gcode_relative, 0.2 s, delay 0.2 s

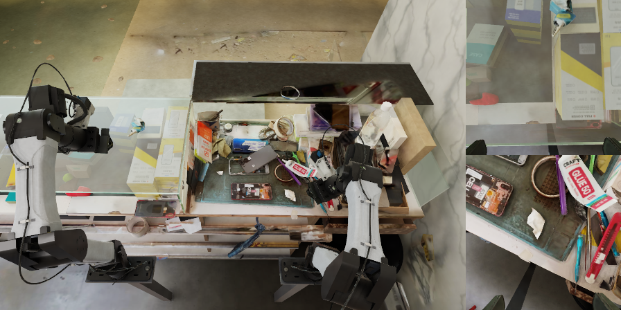R 220 -327 173, 36 20 -91, 45 -89 -2, 70. L 281 354 322, 47 -1 -88, -1 -100 1, 92. Camera -173 -45 938, 56 0 -83, 1 -100 1

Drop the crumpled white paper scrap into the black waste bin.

T1 G91 G1 X-1.4 Y5.4 Z-22.9 A-0.4 B0.3 C4.8 S60.3
